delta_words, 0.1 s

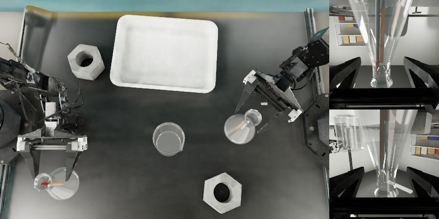R 201 709 169, -69 25 -69, 71 0 -71, 67. L -274 717 34, -1 24 -97, 100 0 -1, 68. Camera 813, -1 96 26, 100 1 0

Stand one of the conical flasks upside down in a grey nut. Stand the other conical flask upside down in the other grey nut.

R left 10 down 5 near 10 tipright 1 close 4 L left 1 down 5 near 15 tipleft 1 close 4
